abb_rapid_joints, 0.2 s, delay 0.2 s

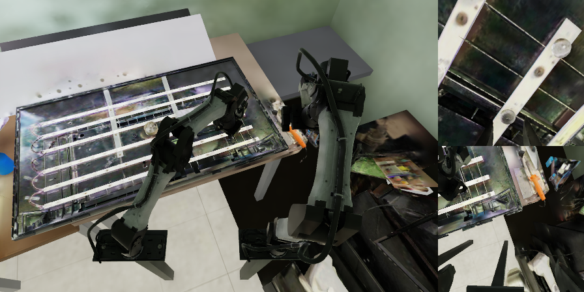R joints -12 78 99 -86 -5 -12, 273 -274 296, 43 0 -90, 2 -100 1, 92. L joints -36 145 130 -61 2 1, 437 -95 21, 17 -16 -97, -61 -79 3, 27. Camera -171 -22 881, 53 -3 -85, -1 -100 2
T_ROB_R: MoveAbsJ [-12.4,78.3,98.8,-85.8,-4.7,-12.2], vmax, fine, tool0;
T_ROB_R: g_MoveTo 91.8;
T_ROB_L: MoveAbsJ [-35.9,145.4,129.6,-61.4,2.4,1.2], vmax, fine, tool0;
T_ROB_L: g_MoveTo 26.8;

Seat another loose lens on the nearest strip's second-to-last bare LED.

T_ROB_L: MoveAbsJ [-35.8,144.2,130.5,-62.3,2.5,1.3], vmax, fine, tool0;
T_ROB_L: g_MoveTo 27.9;
